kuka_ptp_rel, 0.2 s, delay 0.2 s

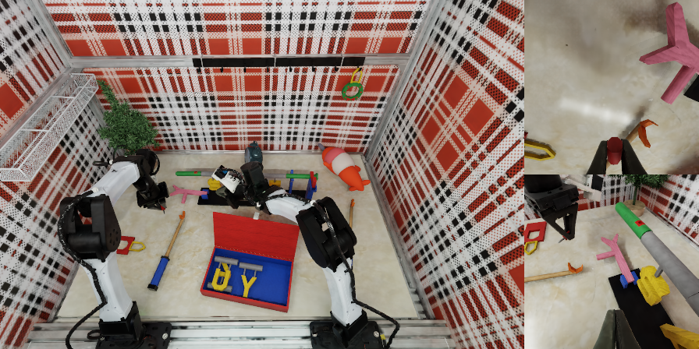R joints 34 121 83 7 -30 -16, 428 85 135, 33 83 -45, 93 -37 0, 0. L joints 2 117 95 -65 5 -20, 404 304 82, 6 -8 -99, 37 -93 10, 12. Camera -124 -61 882, 65 -1 -76, -1 -100 0

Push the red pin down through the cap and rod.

L: PTP_REL {A1 -1.53, A2 -4.77, A3 -5.28, A4 7.68, A5 0.04, A6 1.78}
L: GRIP(7.2)
